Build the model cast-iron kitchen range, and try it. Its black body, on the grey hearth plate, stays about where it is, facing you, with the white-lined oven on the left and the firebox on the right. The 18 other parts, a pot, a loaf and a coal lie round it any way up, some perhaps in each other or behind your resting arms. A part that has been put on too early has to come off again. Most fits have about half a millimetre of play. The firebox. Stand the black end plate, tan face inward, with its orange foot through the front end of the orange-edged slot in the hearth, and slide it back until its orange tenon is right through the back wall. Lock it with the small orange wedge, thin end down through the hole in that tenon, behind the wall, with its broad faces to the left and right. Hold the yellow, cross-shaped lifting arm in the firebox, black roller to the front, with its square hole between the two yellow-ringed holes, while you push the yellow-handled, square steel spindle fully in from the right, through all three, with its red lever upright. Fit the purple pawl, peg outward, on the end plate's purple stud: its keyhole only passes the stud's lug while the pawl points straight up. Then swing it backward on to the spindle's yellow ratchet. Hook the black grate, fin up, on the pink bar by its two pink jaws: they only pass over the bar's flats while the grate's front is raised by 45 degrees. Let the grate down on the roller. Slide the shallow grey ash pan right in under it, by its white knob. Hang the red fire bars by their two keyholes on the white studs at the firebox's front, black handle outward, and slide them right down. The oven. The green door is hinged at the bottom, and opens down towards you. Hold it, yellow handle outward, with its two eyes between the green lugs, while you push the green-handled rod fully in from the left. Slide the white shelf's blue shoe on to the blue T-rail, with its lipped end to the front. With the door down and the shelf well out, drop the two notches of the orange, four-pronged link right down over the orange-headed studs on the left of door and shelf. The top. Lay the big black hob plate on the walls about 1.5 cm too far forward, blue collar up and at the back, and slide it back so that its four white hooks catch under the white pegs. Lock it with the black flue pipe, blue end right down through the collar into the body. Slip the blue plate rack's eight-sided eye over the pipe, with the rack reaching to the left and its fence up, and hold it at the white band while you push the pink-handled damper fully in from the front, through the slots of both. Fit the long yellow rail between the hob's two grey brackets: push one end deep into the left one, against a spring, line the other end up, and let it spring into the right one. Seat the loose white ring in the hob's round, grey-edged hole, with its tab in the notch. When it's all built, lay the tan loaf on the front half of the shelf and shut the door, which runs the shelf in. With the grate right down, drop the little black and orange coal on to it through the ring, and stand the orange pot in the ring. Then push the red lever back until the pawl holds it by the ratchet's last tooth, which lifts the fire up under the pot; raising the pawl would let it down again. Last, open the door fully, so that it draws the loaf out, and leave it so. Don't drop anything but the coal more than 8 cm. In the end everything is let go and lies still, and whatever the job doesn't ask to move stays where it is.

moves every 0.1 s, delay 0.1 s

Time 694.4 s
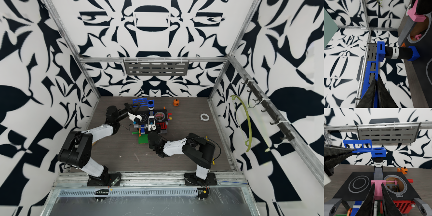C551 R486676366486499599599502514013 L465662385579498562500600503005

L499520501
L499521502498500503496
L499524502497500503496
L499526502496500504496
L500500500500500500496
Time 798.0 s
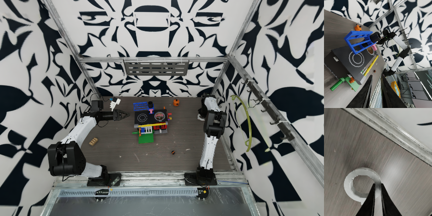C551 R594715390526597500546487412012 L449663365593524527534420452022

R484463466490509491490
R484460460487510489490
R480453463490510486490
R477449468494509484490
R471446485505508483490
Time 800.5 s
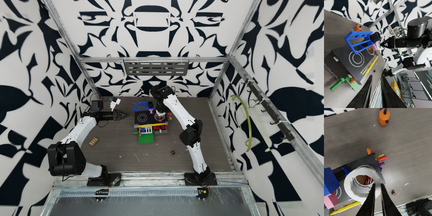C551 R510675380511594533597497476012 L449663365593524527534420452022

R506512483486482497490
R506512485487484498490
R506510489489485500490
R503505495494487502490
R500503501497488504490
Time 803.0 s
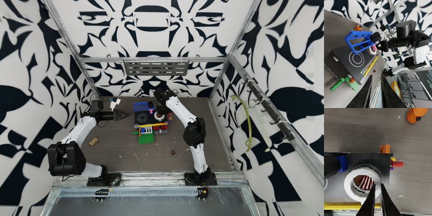C551 R507686382495596526599502513012 L449663365593524527534420452022

hold
R499502499
R500502500
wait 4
R500504501
R500507502500499500490
R500508502
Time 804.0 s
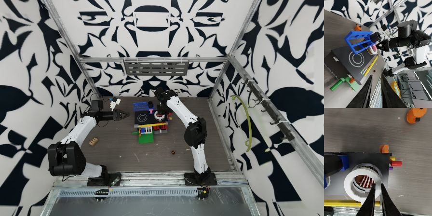C551 R507685381494596526599503513012 L449663365593524527534420452022

R501508502
R500506504501499502490
R500504504
R500500503
R500499502
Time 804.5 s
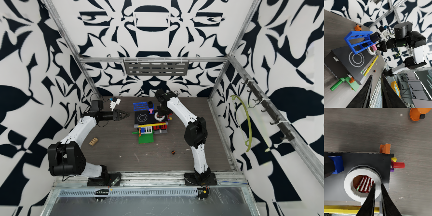C551 R507689382493597525599503514012 L449663365593524527534420452022

hold
R500497500
R500497500
R500497500
R500497500
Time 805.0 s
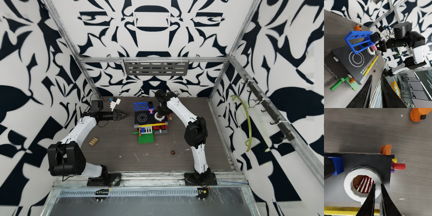C551 R507689382492596526599504515012 L449663365593524527534420452022

hold
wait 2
R500502501
R499503503501500500490
R499504502
R500505501
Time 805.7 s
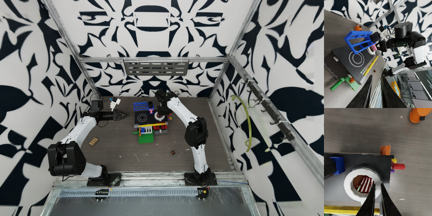C551 R507689382492596526599504515012 L449663365593524527534420452022

R500505500
R500505500
R500505500
R500505500
R500505500
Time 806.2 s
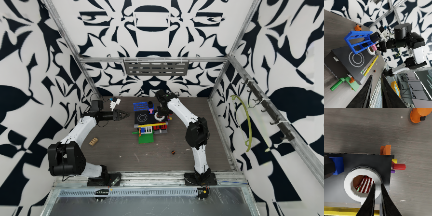C551 R507690382491596527599505515012 L449663365593524527534420452022

R500505500
R500505500
R500505500
R500500500500500500490
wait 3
R500500500500500500514
R500500500500500500514
R500500500500500500512
hold
hold
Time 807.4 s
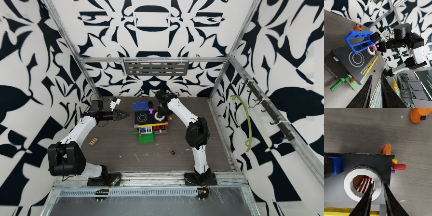C551 R507690382491596527599505515024 L449663365593524527534420452022

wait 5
R507491482494499497500 L486511507492487510540
R514484464487498494500 L472523514484475520540
R496464466490486504500 L459534513480465526538
R477447472494474516500 L448539509481459528517
R493449484503473521500 L438545502483456529509
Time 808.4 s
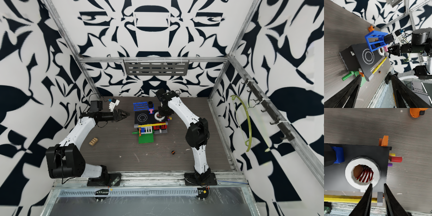C551 R508684378490597522598506520024 L443669368582542540555422469073

R519457491509477520500 L432554495482454529500
R550478492512485514500 L427557491483452528500
R562489498516491511500 L423555487485451529500
R563500495519494507500 L419549482488451529500
R564505492520496505500 L416541480492451530500
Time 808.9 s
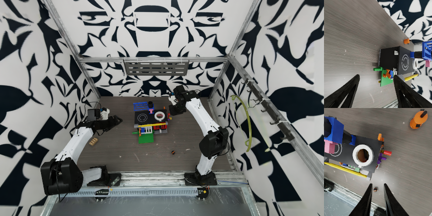C551 R524673372469591527591520537024 L422689363536573558581445519077

R567508484521499501500 L415534476495451532500
R569508479521502499500 L416529472498451533500
R566510469518506497500 L419521469501452534500
R564511462515509495500 L422515466503454535500
R555509459512512495500 L435511470505461532500
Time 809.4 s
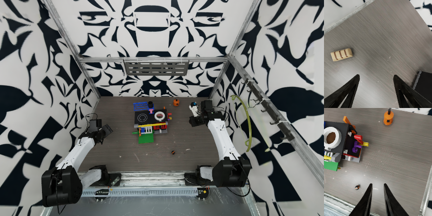C551 R556679359476585547595511529024 L396704351477581554573478565077

R549506459510513495500 L446510474506468528500
R536501470509512497500 L462516475501478521500
R528498479508511498500 L473524474496485514500
R512500490504505500500 L482517482496490509500
R502502497 L488508489498493506500
